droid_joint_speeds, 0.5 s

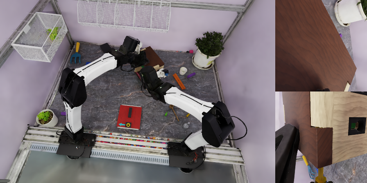R joints 46 87 60 -6 24 96, 359 -34 207, 83 27 -49, -42 -28 -86, 10. L joints -34 112 99 -27 17 -45, 431 -46 223, 43 -66 -61, -13 -71 69, 0. Camera -160 -30 888, 50 3 -87, 10 -100 2

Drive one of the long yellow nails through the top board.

[-0.09, -0.02, -0.03, 0.03, -0.08, -0.05, 0.91, 0.00, 0.00, 0.00, 0.00, 0.00, 0.00, 1.00]
